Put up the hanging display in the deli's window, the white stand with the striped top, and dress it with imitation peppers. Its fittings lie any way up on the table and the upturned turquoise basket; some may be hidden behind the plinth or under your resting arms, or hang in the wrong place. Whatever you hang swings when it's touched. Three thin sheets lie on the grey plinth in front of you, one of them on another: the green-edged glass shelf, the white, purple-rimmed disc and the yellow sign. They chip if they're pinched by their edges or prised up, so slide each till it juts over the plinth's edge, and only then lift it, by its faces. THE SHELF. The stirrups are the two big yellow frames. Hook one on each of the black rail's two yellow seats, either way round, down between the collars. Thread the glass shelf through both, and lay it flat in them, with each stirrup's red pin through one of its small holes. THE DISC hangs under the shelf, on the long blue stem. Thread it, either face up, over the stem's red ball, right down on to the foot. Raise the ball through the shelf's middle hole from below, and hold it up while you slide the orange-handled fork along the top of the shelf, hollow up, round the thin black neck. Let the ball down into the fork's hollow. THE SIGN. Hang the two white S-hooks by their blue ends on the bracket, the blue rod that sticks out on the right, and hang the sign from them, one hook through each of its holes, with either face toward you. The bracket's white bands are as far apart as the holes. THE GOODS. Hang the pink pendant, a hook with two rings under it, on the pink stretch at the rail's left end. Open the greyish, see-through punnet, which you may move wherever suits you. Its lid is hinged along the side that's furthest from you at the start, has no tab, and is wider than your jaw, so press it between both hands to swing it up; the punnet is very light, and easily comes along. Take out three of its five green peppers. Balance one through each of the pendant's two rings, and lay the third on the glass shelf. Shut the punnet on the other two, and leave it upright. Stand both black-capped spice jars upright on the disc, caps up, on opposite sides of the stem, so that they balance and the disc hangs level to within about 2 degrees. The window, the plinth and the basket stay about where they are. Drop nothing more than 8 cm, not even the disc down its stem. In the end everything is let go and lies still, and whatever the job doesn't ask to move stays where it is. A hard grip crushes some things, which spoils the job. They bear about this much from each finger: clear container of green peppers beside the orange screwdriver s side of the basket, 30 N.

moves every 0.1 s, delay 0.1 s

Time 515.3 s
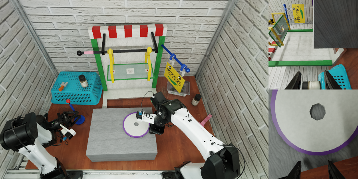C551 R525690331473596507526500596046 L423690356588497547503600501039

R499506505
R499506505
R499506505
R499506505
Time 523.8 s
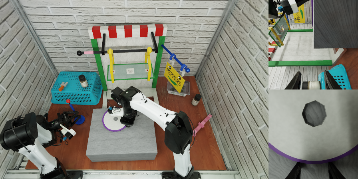C551 R495692342498600501525500597046 L423690356588497547503600501039

R484500504501501503500
R487500503501501503500
R488500503501501503500
R488500503501501503500
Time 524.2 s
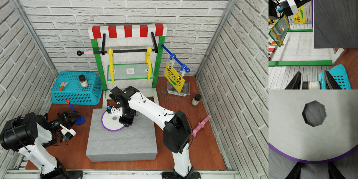C551 R493692342497600501525500597046 L423690356588497547503600501039

R489500503501501503500
R492500503
R495501502
R497501502
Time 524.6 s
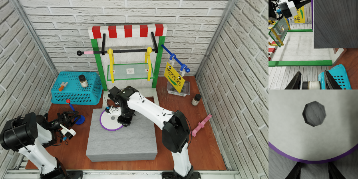C551 R491692342496600502526500597046 L423690356588497547503600501039

R498501501
hold
hold
R498501501
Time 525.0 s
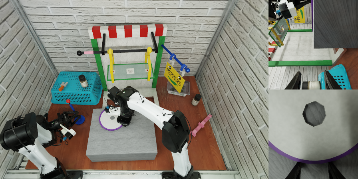C551 R490692343494600502527500596046 L423690356588497547503600501039

R496501502
R493500502
R493501502
R493501502
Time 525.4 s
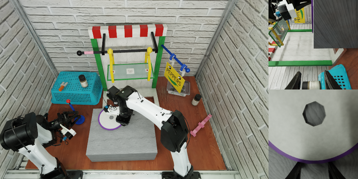C551 R488692343494600502526499596046 L423690356588497547503600501039

R494501502
R496501501
hold
R502501499
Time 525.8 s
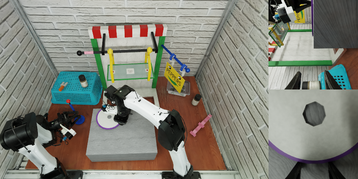C551 R486692344493600502526499597046 L423690356588497547503600501039

R503501498
R503501498
R503501499
R503501498
R503501498
R503501499
R502501499
R502501499
hold
R497501500
R494500501
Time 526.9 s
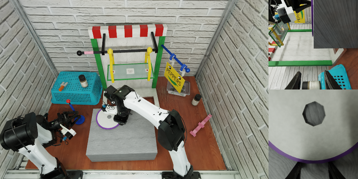C551 R486692344494600503526499596046 L423690356588497547503600501039

R490500502500500501500
R487500502
R484500503501500504500
R481500505501500505500
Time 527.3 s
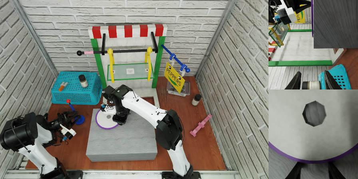C551 R484692344496600502527499596046 L423690356588497547503600501039

R479500506501500506500
R476500507501499507500
R475500507501499508500
R475500507502499508500
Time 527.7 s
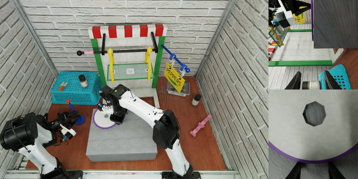C551 R481692345494600503527499596046 L423690356588497547503600501039

R475500508502500508500
R474500508502500509500
R479501507501500508500
R480501507501500507500
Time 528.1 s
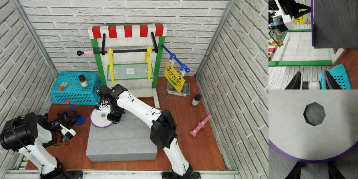C551 R476692346491600504527499596046 L423690356588497547503600501039

R500500500500500500500
R500500500
R502500499
R502500499
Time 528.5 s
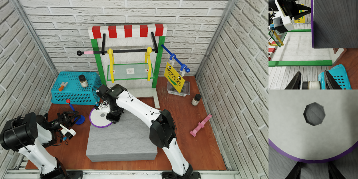C551 R476692347491599504527499596046 L423690356588497547503600501039

R501500500
hold
R500499500
R499499501
R496499501501501501500
R493499502501502502500
R491499502501503503500
R488499503501504504500
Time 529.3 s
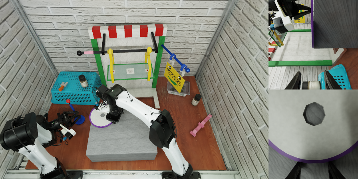C551 R475692346491600504528499596046 L423690356588497547503600501039

R486499503501504505500
R484499504501504506500
R483499505502504506500
R481499505502504506500
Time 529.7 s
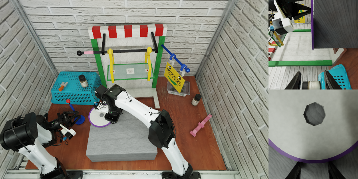C551 R473692346490599505532498595046 L423690356588497547503600501039

R483499505502503506500
R484499505502503506500
R485499505501504506500
R486499505501503506500
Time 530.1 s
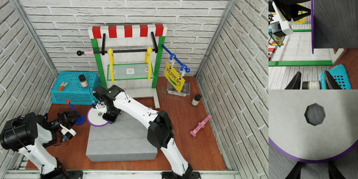C551 R471692347488599506535498594046 L423690356588497547503600501039

R488499505501502505500
R490499505501501505500
R491499505501500504500
R491499505501500504500
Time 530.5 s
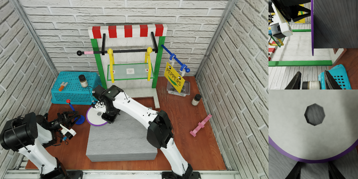C551 R469692347487599507537498593046 L423690356588497547503600501039

R492499504501500504500
R494499504501500503500
R496499503
R498499502
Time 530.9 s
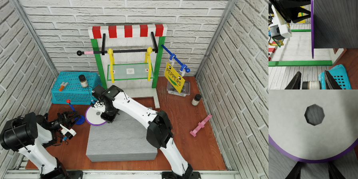C551 R468692348485599507537499593046 L423690356588497547503600501039

R498499501
R499499501
hold
hold
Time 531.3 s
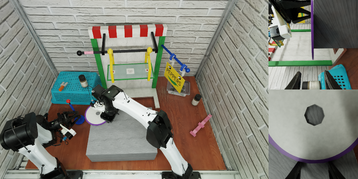C551 R467692348484598508537499593046 L423690356588497547503600501039

hold
R504497499 L507500500500501500500
R507495498 L514500500
R513486496500500501500 L519500500500502500500
R517477494501500502500 L519500501
R519475493 L513498502500501501500
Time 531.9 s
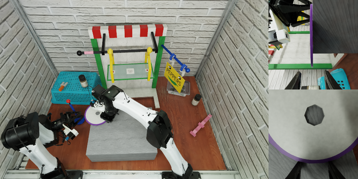C551 R467692348483598508537499593046 L427691356589497545503600500039

R518471492502499504500 L513498502
R517469494503500506500 L514498501
R516470495503500506500 L512500501500500500500
R513470498505499507500 L511501501
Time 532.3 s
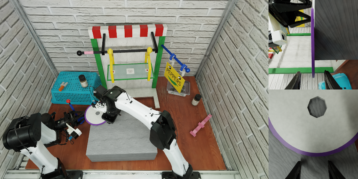C551 R469690346481598507537500593046 L432690356590498543502600500039

R512473498505499507500 L508500502500500500500
R512475497504499507500 L509500501
R511474498505499508500 L509501500
R510475499504499507500 L507501500
